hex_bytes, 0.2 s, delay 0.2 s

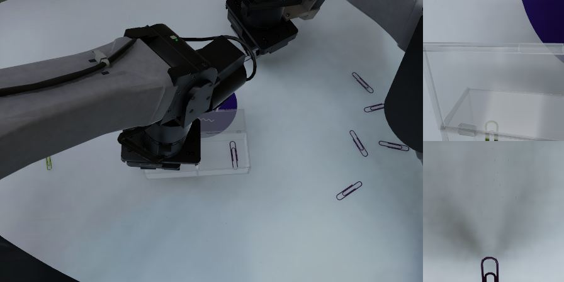R 74 531 366, -1 100 0, 52 1 -86, 9. L -81 539 177, -21 98 -1, 98 21 2, 7. Camera 567, 0 93 36, 100 0 0

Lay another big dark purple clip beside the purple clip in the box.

8007FB8017FF800810F5D8068068208037FD7F8FA4
